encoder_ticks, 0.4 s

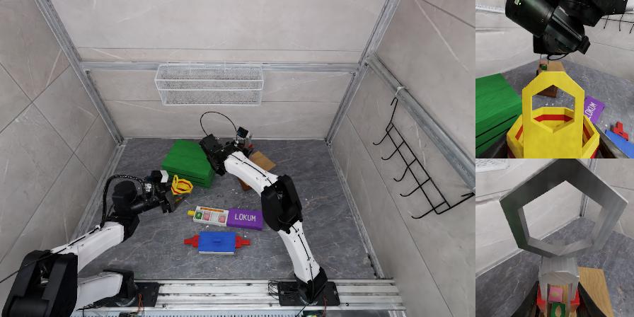R joints 40 129 117 -50 71 61, 487 -108 212, 71 -63 -30, -67 -75 -1, 31. L joints -7 69 24 32 52 4, 298 136 199, 51 -85 -12, -85 -52 11, 67. Camera -138 -54 877, 65 -1 -76, -1 -100 1
2504,3518,3376,1483,2851,2744,31,1973,2830,2316,2414,2637,2098,67

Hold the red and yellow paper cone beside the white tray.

2504,3517,3375,1485,2852,2744,29,1973,2830,2316,2414,2637,2098,57
